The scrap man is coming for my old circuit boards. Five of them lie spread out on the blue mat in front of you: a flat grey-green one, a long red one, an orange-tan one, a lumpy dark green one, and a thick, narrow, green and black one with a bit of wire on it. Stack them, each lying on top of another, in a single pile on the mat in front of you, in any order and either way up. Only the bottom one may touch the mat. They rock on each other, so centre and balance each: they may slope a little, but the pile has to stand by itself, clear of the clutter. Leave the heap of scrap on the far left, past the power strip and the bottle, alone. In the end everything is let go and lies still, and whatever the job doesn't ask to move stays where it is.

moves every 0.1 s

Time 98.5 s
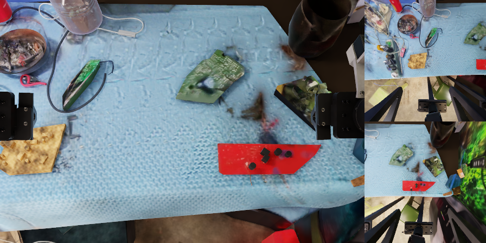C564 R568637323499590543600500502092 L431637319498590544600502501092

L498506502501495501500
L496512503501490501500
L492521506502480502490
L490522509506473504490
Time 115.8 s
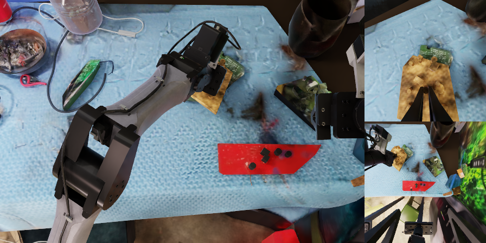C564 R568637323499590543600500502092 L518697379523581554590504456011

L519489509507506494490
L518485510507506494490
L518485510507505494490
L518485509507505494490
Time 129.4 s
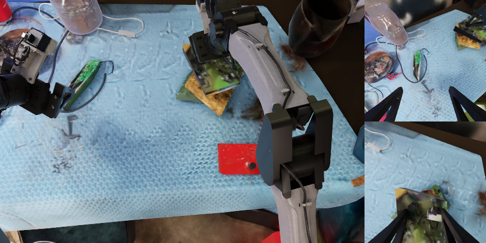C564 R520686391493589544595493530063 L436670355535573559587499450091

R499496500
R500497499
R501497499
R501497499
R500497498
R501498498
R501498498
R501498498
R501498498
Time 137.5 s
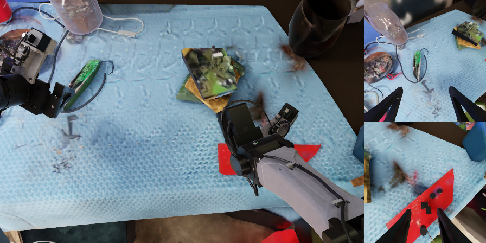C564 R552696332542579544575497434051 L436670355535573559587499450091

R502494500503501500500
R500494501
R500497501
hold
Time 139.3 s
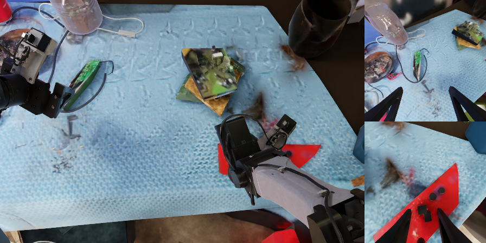C564 R553704332543577547574500433051 L436670355535573559587499450091

R498507500
R499507499
R499508498497499498500
R499507498
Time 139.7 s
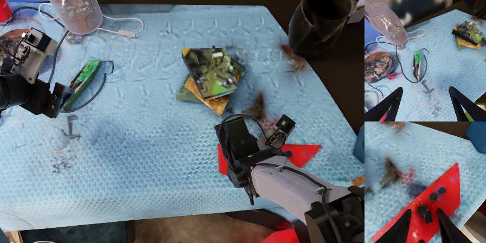C564 R553705332544577547574499433051 L436670355535573559587499450091

R499504499
hold
hold
hold
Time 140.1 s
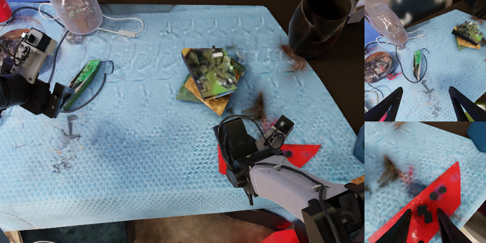C564 R553706332544577546574498433051 L436670355535573559587499450091

R499500500500500500460
R499500500500500500460
R500499500500500500469
R500499500500500500474
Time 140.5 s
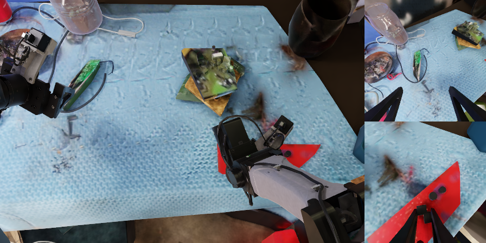C564 R553706332544577546574498433026 L436670355535573559587499450091

R500499500500500500474
R500499500500500500474
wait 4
R499487499
R499475498
R495457504
R492441509502499501490
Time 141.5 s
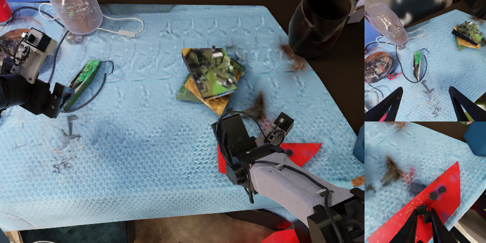C564 R552700332544577545575496434026 L436670355535573559587499450091

R485434525503496501490
R481436534501493499490
R477445545499491497490
R473457551496489496490
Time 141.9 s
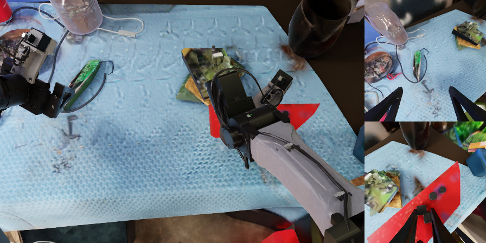C564 R545679347541574553577503437026 L436670355535573559587499450091

R470474557494486494490
R468482560493483494490
R466490564494482495490
R464494567495481496490
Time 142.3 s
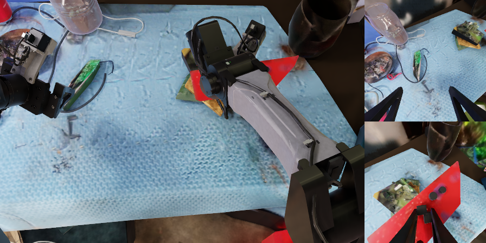C564 R536673366538574556584497446026 L436670355535573559587499450091

R467499563496482497490
R469501560497483497490
R475506549497486498490
R479509542497488498490
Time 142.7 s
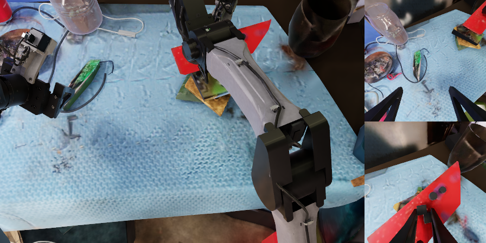C564 R525674387532573560591494459026 L436670355535573559587499450091

R489515525497491499490
R495519513497494500490
R499513505498496501490
R499508505500497502490
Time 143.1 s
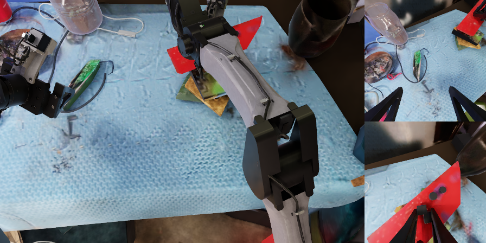C564 R522678391530574559593490465026 L436670355535573559587499450091

R499506506500498502490
R499504507501498503490
R499502508502498503490
R499502508502498503490
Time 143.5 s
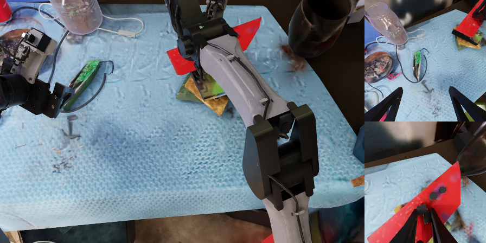C564 R522679391530575560593490466026 L436670355535573559587499450091

R500502507
R501501505
R502500503
R501501501
